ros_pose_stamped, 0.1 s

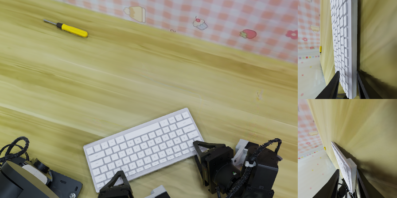R 203 -98 30, 43 66 -62, -53 -38 -76, 39. L 72 45 31, 74 26 -62, -49 -42 -77, 38. Camera 39 -33 764, 31 12 -94, 36 -93 0
right_pose: {position: {x: 0.2035, y: -0.0982, z: 0.0295}, orientation: {x: -0.827, y: 0.355, z: -0.073, w: 0.429}}
right_gripper: {position: 0.0387}
left_pose: {position: {x: 0.0719, y: 0.0448, z: 0.0305}, orientation: {x: -0.790, y: 0.430, z: -0.293, w: 0.325}}
left_gripper: {position: 0.0378}

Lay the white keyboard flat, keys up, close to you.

right_pose: {position: {x: 0.1888, y: -0.1034, z: 0.0495}, orientation: {x: -0.834, y: 0.336, z: -0.075, w: 0.431}}
right_gripper: {position: 0.0390}
left_pose: {position: {x: 0.0616, y: 0.0443, z: 0.0518}, orientation: {x: -0.787, y: 0.425, z: -0.284, w: 0.346}}
left_gripper: {position: 0.0391}
